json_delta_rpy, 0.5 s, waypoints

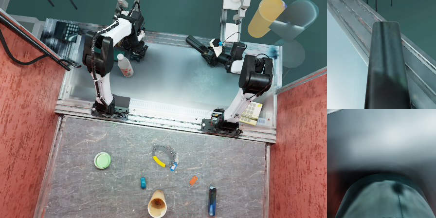R -366 -221 35, 2 -1 -100, 26 96 0, 92. L -427 188 34, -49 -77 -40, -84 54 0, 58. Camera 123 11 949, -19 -3 -98, -14 99 0

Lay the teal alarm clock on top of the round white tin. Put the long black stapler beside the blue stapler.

{"right": {"position": {"x": 0.1, "y": 0.2, "z": -9.6}, "rotation": {"roll": -0.2, "pitch": 0.5, "yaw": 0.6}, "grip": 0.56}, "left": {"position": {"x": -10.2, "y": -1.7, "z": -9.1}, "rotation": {"roll": 0.8, "pitch": -1.0, "yaw": -2.7}, "grip": 0.20}}
